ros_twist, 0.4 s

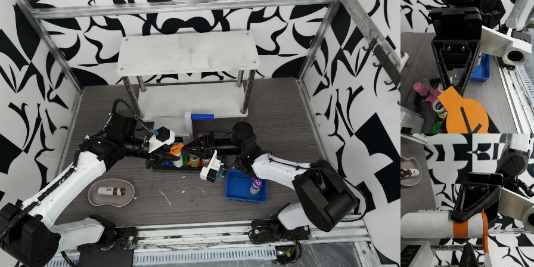R 221 8 257, 0 100 0, 3 0 100, 0. L 207 42 250, 0 -90 -43, -100 0 1, 30. Camera -144 -34 933, 53 -1 -85, -5 -100 -2

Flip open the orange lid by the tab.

right_twist: {linear: {x: -0.001, y: 0.006, z: 0.013}, angular: {x: 0.01, y: -0.01, z: -0.01}}
right_gripper: {position: 0.000}
left_twist: {linear: {x: 0.001, y: 0.001, z: 0.000}, angular: {x: 0.00, y: 0.00, z: 0.00}}
left_gripper: {position: 0.018}
